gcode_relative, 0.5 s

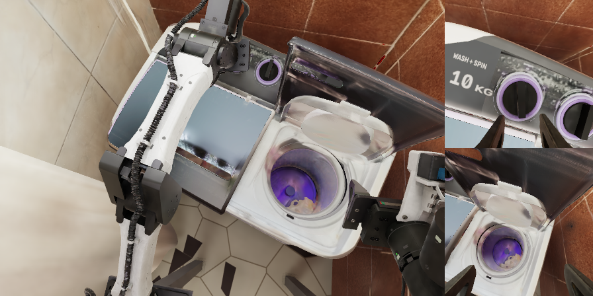R 285 -191 663, 76 -1 -65, 1 -100 2, 94. L 600 96 541, 56 -13 -81, -2 -99 14, 37. Camera 186 25 1102, 29 11 -95, 15 -99 -7

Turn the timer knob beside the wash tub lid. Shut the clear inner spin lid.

T1 G91 G1 X48.5 Y28.6 Z-21.3 A-0.9 B-9.2 C-8.6 S88.4
T2 G91 G1 X6.5 Y-1.8 Z-17.3 A-0.6 B0.1 C1.0 S35.4
